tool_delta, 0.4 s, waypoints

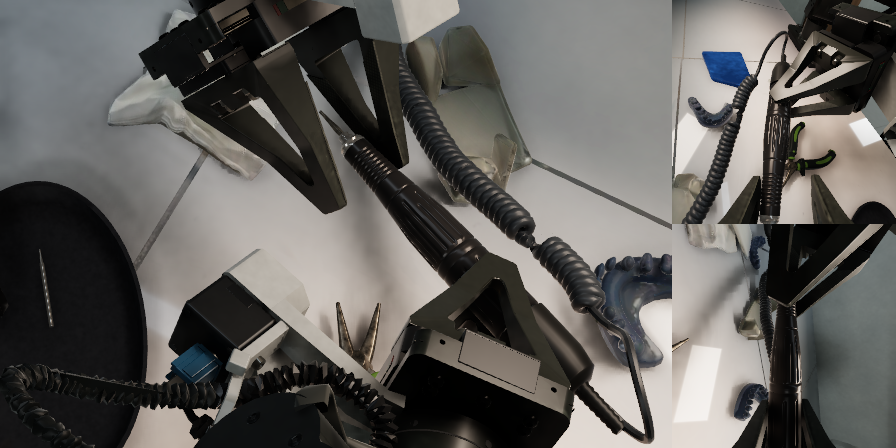R 66 647 230, 24 40 88, 32 -89 32, 22. L 13 644 292, 49 43 -75, -71 -30 -64, 35. Camera 753, 1 93 38, 100 -1 0

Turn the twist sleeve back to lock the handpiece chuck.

R502499499501502499478 L494499476499497495501
